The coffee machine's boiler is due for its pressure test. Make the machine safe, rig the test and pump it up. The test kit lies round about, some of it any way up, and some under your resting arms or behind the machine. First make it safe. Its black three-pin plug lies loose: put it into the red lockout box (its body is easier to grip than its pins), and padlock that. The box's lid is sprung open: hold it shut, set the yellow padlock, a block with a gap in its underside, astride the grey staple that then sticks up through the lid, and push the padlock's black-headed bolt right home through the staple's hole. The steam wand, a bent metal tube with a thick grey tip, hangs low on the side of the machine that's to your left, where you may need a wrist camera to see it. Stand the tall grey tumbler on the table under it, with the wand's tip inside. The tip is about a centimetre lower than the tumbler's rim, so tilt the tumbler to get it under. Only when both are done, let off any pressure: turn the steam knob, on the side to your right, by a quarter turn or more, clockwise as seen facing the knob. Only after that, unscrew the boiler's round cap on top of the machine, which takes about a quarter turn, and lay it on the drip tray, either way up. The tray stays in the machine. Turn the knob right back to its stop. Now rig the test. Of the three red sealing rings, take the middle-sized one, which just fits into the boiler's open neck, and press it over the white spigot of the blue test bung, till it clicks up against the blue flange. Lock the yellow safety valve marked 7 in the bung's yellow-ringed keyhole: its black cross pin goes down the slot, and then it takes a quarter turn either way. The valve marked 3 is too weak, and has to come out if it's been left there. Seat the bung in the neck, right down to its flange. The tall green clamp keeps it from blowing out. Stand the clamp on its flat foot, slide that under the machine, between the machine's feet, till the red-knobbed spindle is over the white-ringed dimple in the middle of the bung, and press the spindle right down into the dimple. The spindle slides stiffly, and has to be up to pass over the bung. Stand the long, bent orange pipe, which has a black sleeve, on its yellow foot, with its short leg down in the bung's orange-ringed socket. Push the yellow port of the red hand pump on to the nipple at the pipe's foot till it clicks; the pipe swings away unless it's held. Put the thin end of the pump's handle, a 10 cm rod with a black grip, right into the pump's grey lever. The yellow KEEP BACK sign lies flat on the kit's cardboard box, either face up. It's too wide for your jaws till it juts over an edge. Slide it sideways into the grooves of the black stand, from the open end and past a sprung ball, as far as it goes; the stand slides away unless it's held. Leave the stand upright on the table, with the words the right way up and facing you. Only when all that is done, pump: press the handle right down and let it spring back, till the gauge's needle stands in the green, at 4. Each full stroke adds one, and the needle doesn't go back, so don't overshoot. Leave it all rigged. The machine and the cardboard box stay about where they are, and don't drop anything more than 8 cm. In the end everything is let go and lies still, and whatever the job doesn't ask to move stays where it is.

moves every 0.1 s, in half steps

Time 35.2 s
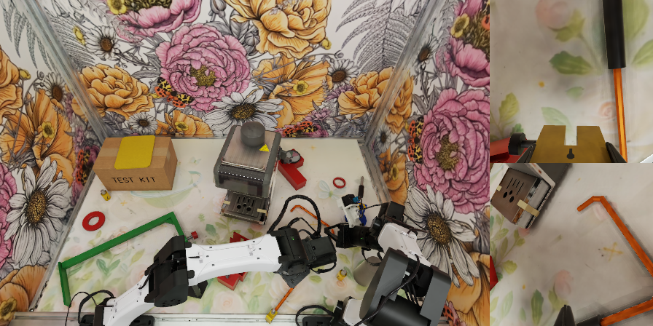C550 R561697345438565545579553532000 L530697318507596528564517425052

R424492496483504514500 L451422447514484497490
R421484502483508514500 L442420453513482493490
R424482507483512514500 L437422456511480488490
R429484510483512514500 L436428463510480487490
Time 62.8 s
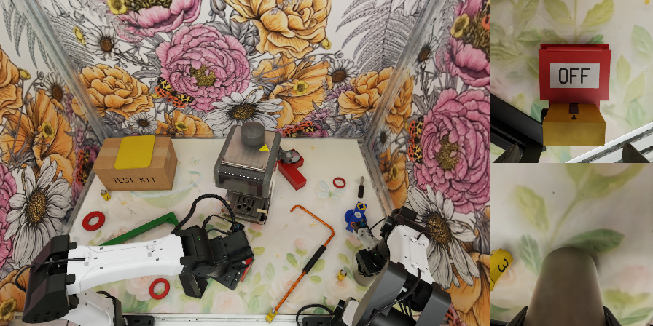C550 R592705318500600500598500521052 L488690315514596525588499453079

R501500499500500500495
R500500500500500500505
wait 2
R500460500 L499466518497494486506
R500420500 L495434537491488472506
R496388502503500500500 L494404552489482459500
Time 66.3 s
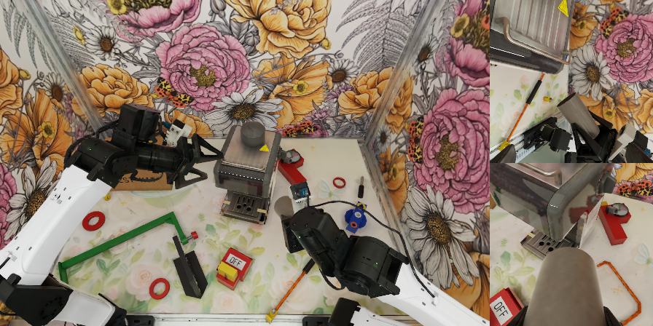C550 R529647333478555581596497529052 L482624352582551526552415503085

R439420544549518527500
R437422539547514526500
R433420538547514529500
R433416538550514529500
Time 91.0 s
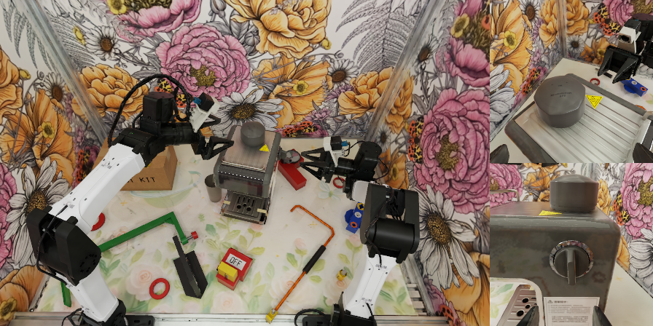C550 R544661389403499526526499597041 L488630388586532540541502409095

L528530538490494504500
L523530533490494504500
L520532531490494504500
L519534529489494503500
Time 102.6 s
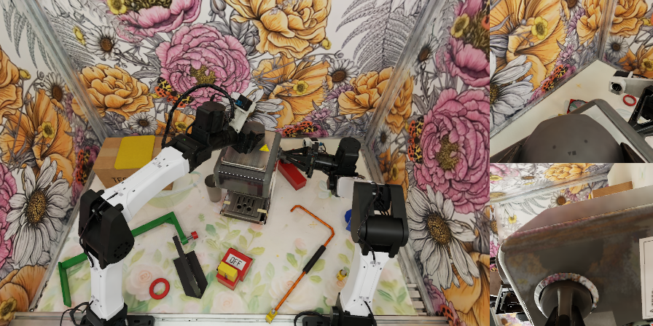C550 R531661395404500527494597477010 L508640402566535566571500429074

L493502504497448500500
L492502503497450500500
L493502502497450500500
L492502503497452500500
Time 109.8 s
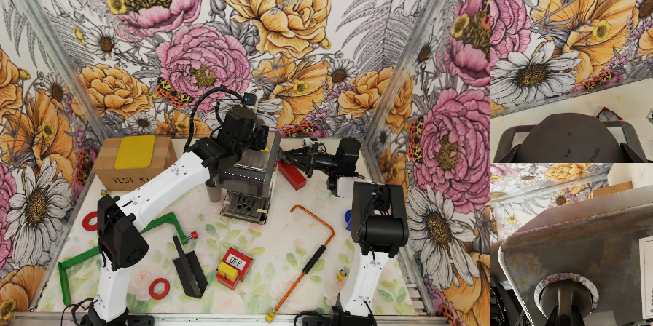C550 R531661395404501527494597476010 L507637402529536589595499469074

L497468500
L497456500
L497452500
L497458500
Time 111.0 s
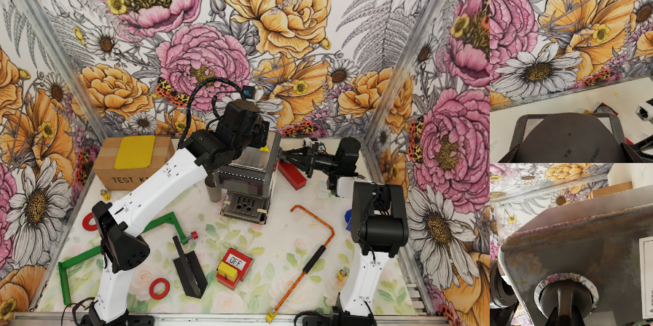C550 R531661395404501527494597476010 L505626393525539589596498473074

L443428429504486482500
L445446428501484484500
L446462426500484489500
L453478439498486493500
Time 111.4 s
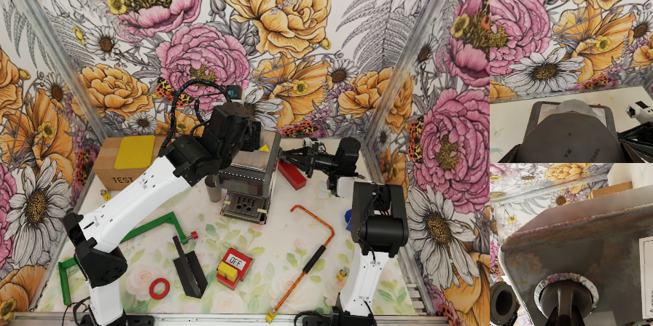C550 R531661395404501527494597476010 L500618382523536590597491479074

L455488432500484494500
L452490426501482493500
L458496440503486494500
L459500439507486496500
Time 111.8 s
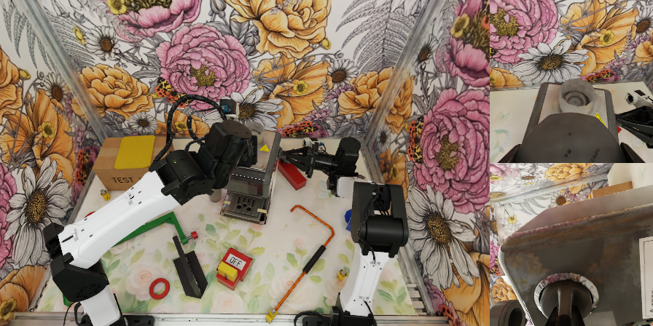C550 R531661395404501527494597476010 L497619371519537591598490484074

L459510439510482496500
L465508453508484497500
L475512451513484495500
L474520452515484495500
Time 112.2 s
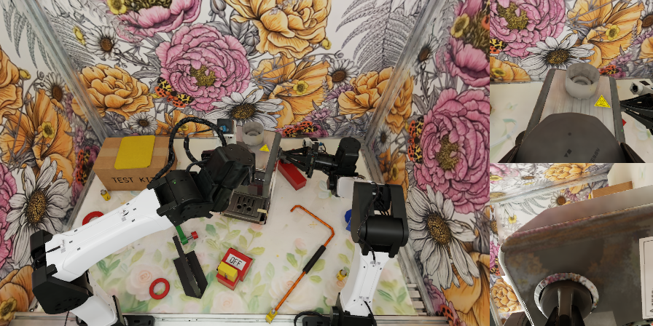C550 R531661395404501527494597476010 L495624362514535593599493488074

L471526455514484497500
L476528452516484498500
L478528454517484497500
L476532455517484497500
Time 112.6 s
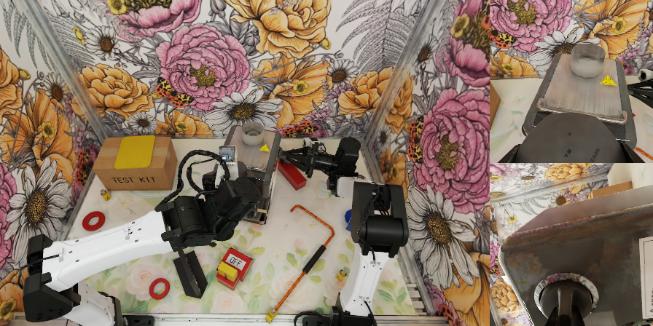C550 R531661395404501527494597476010 L494633353509530595600497491074

L478538457516484498500
L479540461517482497500
L480534466517482497500
L482544472516482498500
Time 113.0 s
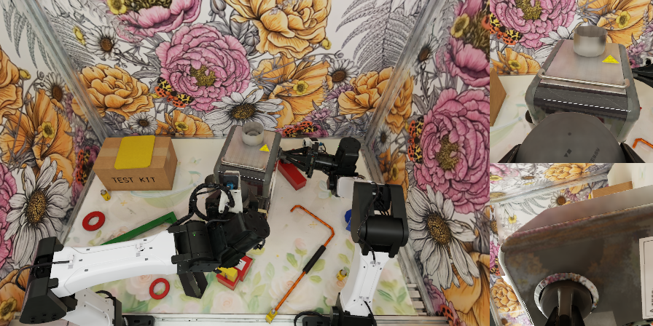C550 R531661395404501527494597476010 L495641345505525597600500495074

L488552478516482498500
L490552485511482500500
L500568492510484504500
L504576498509484503500
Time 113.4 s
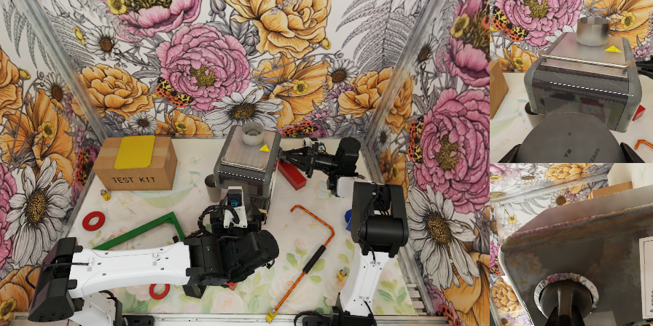C550 R531661395404501527494597476010 L497650342499520598600499501074

L499566501507486504500
L504570507507486504500
L507570513506486503500
L507566515506488503500
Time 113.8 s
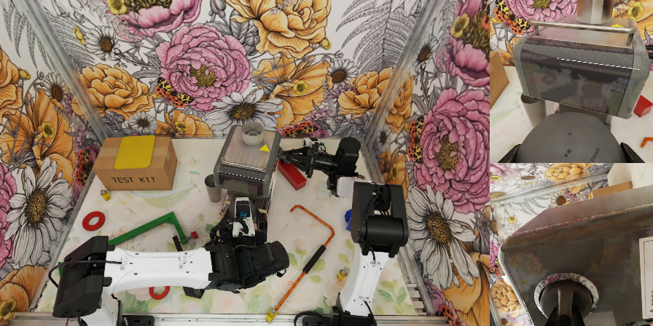C550 R531661395404501527494597476010 L500661343495519598600500505074

L512570520506488503500
L515566525506488500500
L519572529506486500500
L520574534506486500500
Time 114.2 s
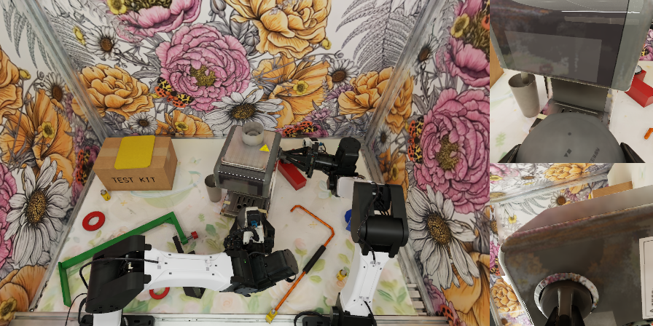C550 R531661395404501527494597476010 L505675345492519598600502508074

L518566536507484498500
L511556535507486498500
L503536528507488498500
L496530524507488498500
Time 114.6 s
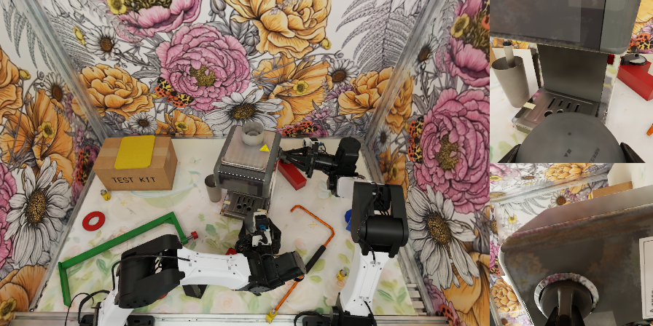C550 R531661395404501527494597476010 L510685348489518598599501511074

L496524521506490500500
L496526521506490500500
L491526521504490504500
L486522520504490504500
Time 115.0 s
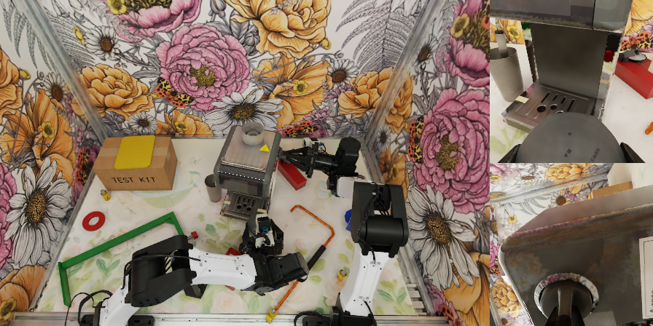C550 R531661395404501527494597476010 L512689349488518598599498513074

L483518517504492504500
L480516515506492506500
L480518512504492507500
L478522512503492508500
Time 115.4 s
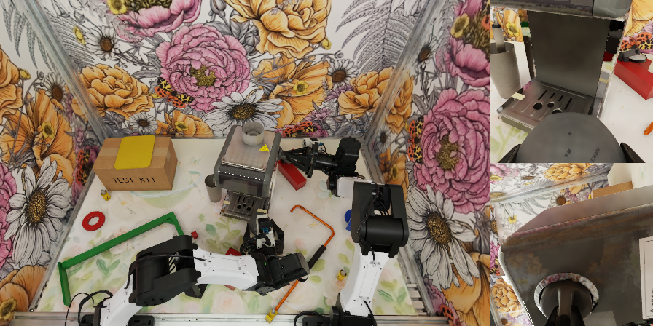C550 R531661395404501527494597476010 L513692349487517598599496514074

L478522512502494510500
L478514512502494510500
L478508512503494508500
L478508512503494511500
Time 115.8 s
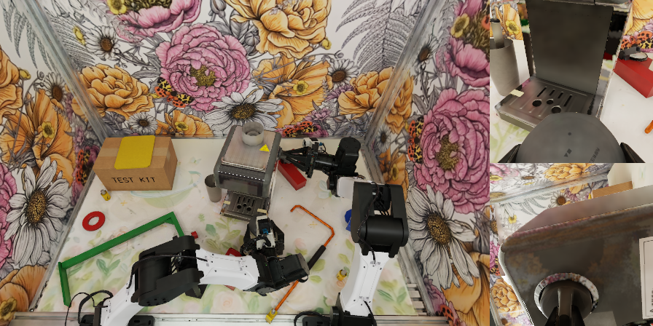C550 R531661395404501527494597476010 L513693349487517598599495514074

L476508510503494511500
L475510512502494513500
L473510510502494513500
L475510509502494513500
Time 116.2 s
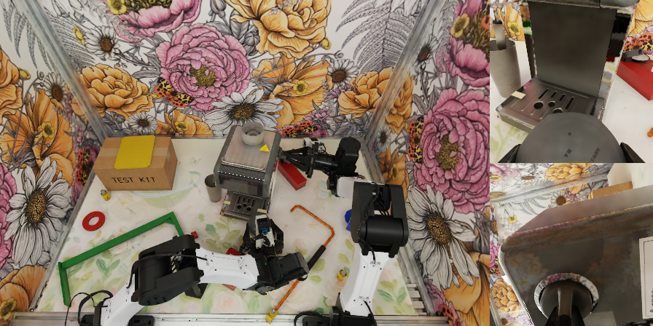C550 R531661395404501527494597476010 L512693351486516598599496515074

L482510505500496511500
L492506500500498508500
L496502499
hold
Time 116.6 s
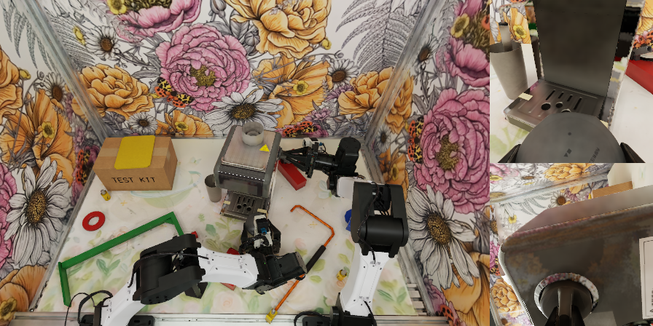C550 R531661395404501527494597476010 L510694351483515597599500517074

hold
hold
L496504527499502499500
L491508553496502499500
L493506554496502496500
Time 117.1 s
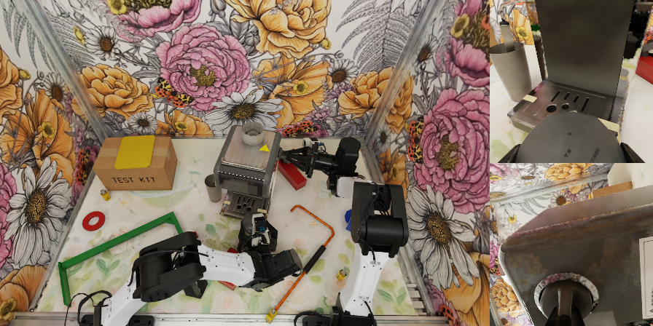C550 R531661395404500527494597476010 L507697355481515597598505518074

L505494558496502490500
L518492548495506487500
L521498542495510487500
L518502539494510489500
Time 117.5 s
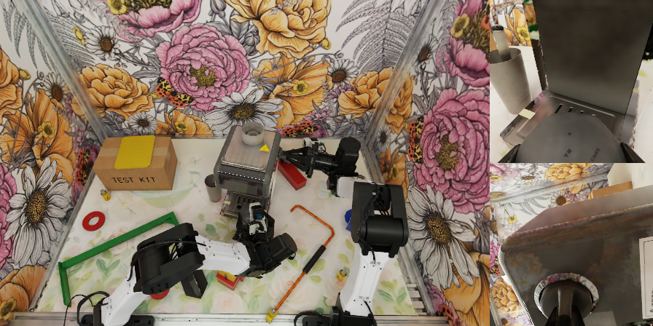C550 R531661395404500527494597476010 L505696362480516597598504520074

L516508532494508489500
L517514525496508490500
L517516519496508490500
L520512517497508489500
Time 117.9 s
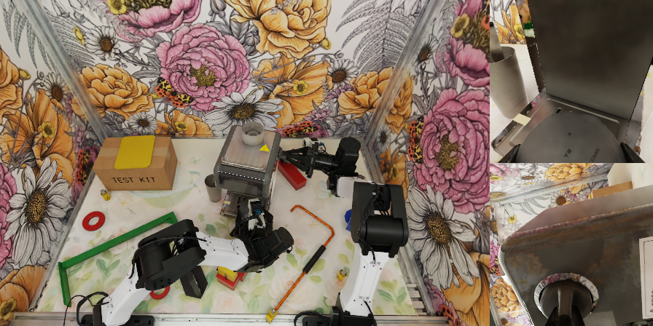C550 R531661395404500527494597477010 L505698366480518596598504520074

L519510515498508490500
L519510515498508490500
L517514517498508490500
L514514514498508490500
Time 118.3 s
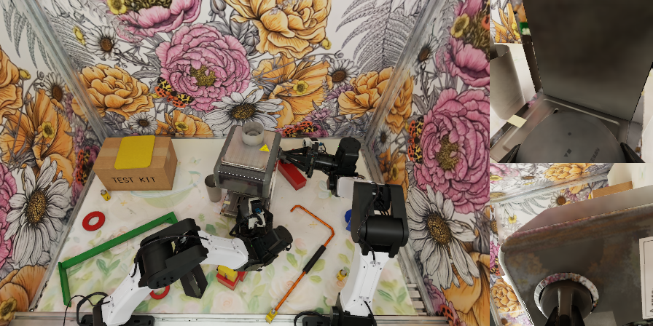C550 R531661395404500527494597477010 L505699368480518596598504519074

L516508510498508490500
L516504507498508490500
L517502505498508490500
L516502504498506490500
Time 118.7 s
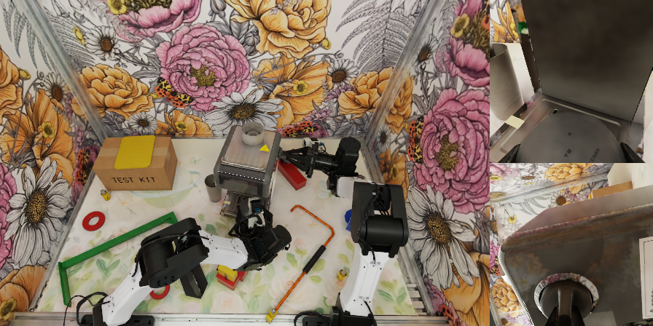C550 R531661395404500527494597477010 L505700368481518597598504519074

L516504504498506490500
L513502504497506492500
L510502504498504493500
L507502501500502494500
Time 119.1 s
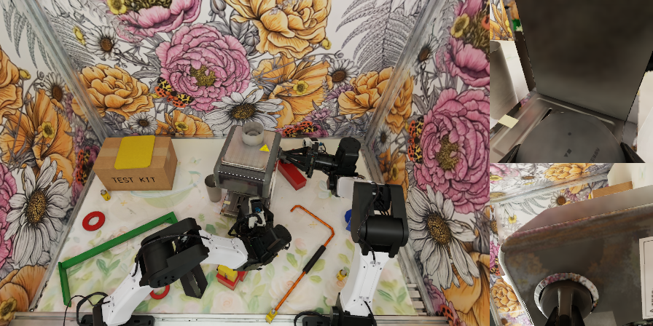C550 R531661395404500527494597477010 L506700369483519597599501517074

L506502503
L503500500
hold
L500500500500500500518
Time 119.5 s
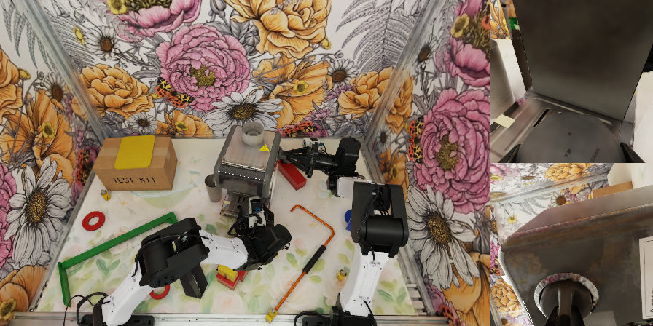C550 R531661395404500527494597477010 L507700369484519597599500516076

L500500500500500500518
L500500500500500500512
hold
hold
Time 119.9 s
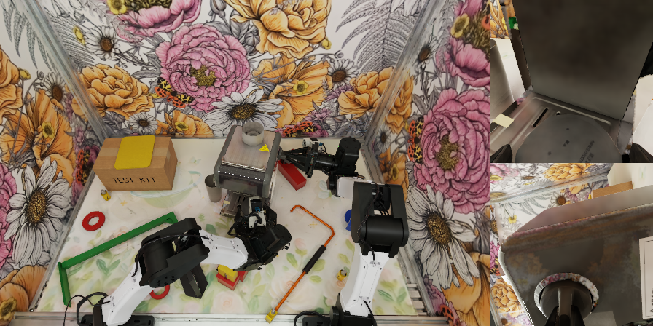C550 R531661395404500527494597477010 L507700369485519597599499516090

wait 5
R500500500537500491500 L502494477
R500500500573500479500 L506490456
R500500500603500471500 L509482436
R500502500610500469500 L511472428
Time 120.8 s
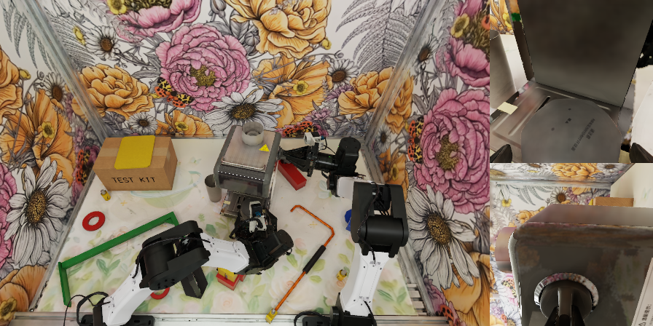C550 R531661395404500527503600508010 L507703364485521597599501515090

R500502500590500476500 L509464439
R500502500573500479500 L503446456504496496500
R500504500558500483500 L501436467506494494500
R500504500549500486500 L498430473507496496500
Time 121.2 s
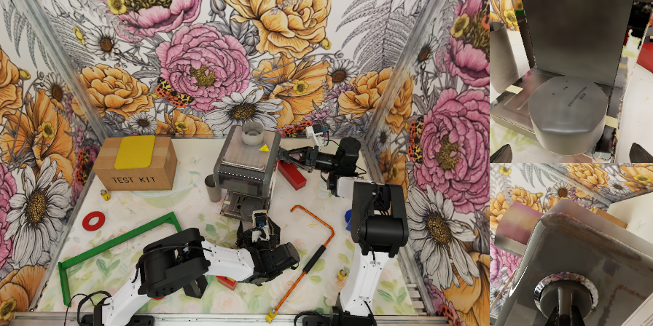C550 R531661394404500527512589544010 L509702357485522596599502515090

R500504500538500489500 L499434475507496496500
R500504500531500491500 L499440475506498497500
R500504500528500491500 L502444474506498497500
R501504501525500491500 L500444477507498498500
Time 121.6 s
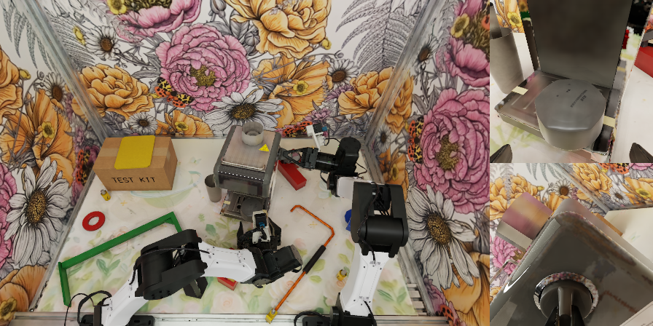C550 R531661394404500527516580558010 L509699355484522596599502516090

R501504501524500492500 L500440477507498498500
R500504500517500494500 L501440479507498498500
R501506501546500486500 L502444483507498496500
R501506501577500477500 L501448487507500496500
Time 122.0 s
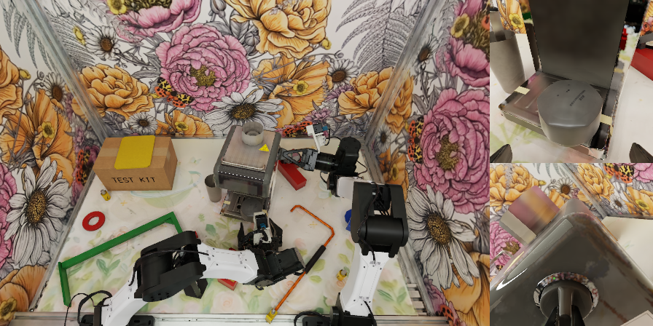C550 R531661394404500527520567572010 L509697353484522596599501516090

R501506501603500471500 L498452490507500496500
R501506501615502467500 L498452490508500497500
R501506501621502466500 L497456492507500498500
R501506501624502464500 L497464492
